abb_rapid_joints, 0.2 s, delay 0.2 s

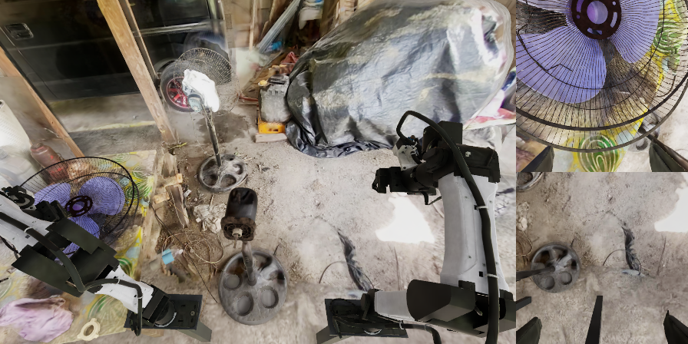R joints -14 78 99 -84 -6 -10, 279 -356 299, 47 1 -89, -2 -100 -2, 92. L joints 69 94 96 -72 21 21, 184 624 223, 43 17 -89, 66 -73 18, 72. Camera -122 0 812, 66 4 -75, 3 -100 -2
T_ROB_R: MoveAbsJ [-13.7,78.4,99.2,-84.3,-6.3,-10.4], vmax, fine, tool0;
T_ROB_R: g_MoveTo 91.8;
T_ROB_L: MoveAbsJ [68.5,94.3,95.5,-72.2,20.7,21.4], vmax, fine, tool0;
T_ROB_L: g_MoveTo 71.7;

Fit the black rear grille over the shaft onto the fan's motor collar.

T_ROB_L: MoveAbsJ [80.6,108.8,104.4,-64.4,29.2,17.8], vmax, fine, tool0;
T_ROB_L: g_MoveTo 54.1;
